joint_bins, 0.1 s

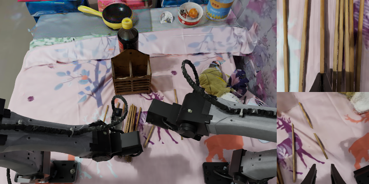R joints 68 78 53 -67 25 91, 142 -147 112, 38 -18 -91, -40 -92 2, 27. L joints -80 87 39 -36 -22 -69, 106 86 23, 39 -3 -92, -15 -99 -3, 6. Camera -89 -3 733, 48 1 -87, 1 -100 -1

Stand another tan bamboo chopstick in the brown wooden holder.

128 128 128 128 128 128 73 136 116 142 110 139 121 0
